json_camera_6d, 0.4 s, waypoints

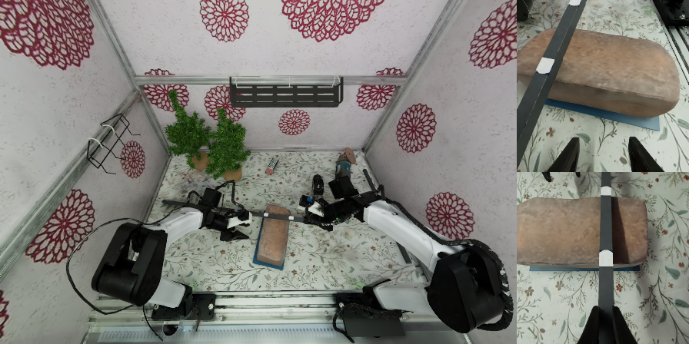R 184 181 718, -62 41 67, 22 -73 65, 14. L -49 227 734, 80 40 44, 0 74 -67, 48. Camera 795, 0 -63 -77
{"right": {"position": [0.184, 0.181, 0.718], "rotation": [-0.755, -0.547, -0.360, 0.222, -0.731, 0.645], "gripper": 0.014}, "left": {"position": [-0.049, 0.227, 0.734], "rotation": [0.597, -0.536, -0.597, -0.003, 0.743, -0.670], "gripper": 0.048}}

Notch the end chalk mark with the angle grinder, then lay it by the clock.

{"right": {"position": [0.208, 0.167, 0.700], "rotation": [-0.763, -0.542, -0.353, 0.235, -0.741, 0.629], "gripper": 0.049}, "left": {"position": [-0.095, 0.191, 0.744], "rotation": [0.589, -0.802, -0.099, 0.468, 0.439, -0.767], "gripper": 0.048}}
